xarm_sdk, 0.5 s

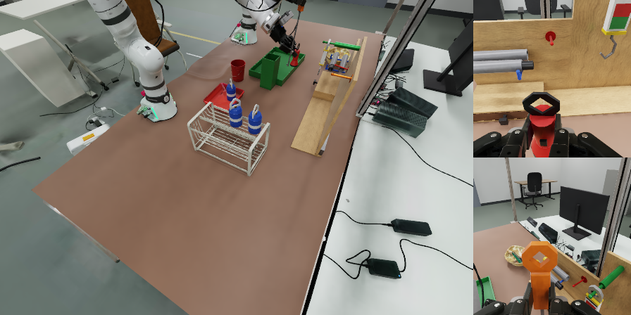R 558 -136 499, 52 74 -42, 82 -57 1, 22. L 552 1 240, 84 -3 -55, -3 -100 1, 27. Camera 814 -1087 757, -30 51 -80, 87 50 -1
right.set_servo_cartesian([557.7, -136.0, 499.1, 178.8, -65.3, 56.0])
right.set_gripper_position(213)
left.set_servo_cartesian([551.9, 0.6, 240.4, 179.3, -57.0, -1.0])
left.set_gripper_position(263)

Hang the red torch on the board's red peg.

right.set_servo_cartesian([635.4, -224.6, 420.4, 177.6, -65.3, 40.4])
right.set_gripper_position(3)
left.set_servo_cartesian([686.0, -9.3, 212.3, 180.2, -56.4, 2.7])
left.set_gripper_position(3)
